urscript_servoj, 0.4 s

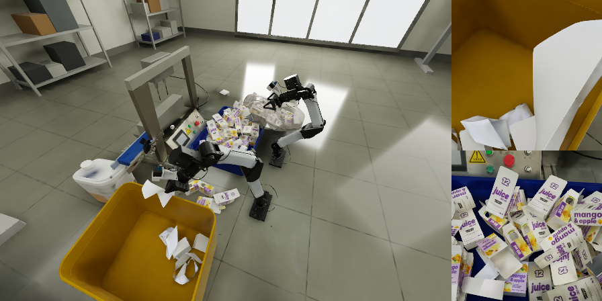R joints -9 51 107 -89 -6 -10, 143 -224 440, 85 -2 -53, 2 -100 7, 95. L joints 44 108 138 -72 2 1, 341 537 388, 55 49 -67, 66 -75 -1, 6. Camera -44 810 1017, 30 -65 -70, -91 -42 0
servoj([-0.1577, 0.8855, 1.8720, -1.5531, -0.1109, -0.1658]) # right
rq_move(0) # right
servoj([0.7625, 1.8900, 2.4104, -1.2594, 0.0318, 0.0253]) # left
rq_move(238) # left

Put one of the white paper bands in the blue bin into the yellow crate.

servoj([0.9557, 1.9370, 2.4794, -1.2332, 0.0103, -0.0065]) # left
rq_move(255) # left
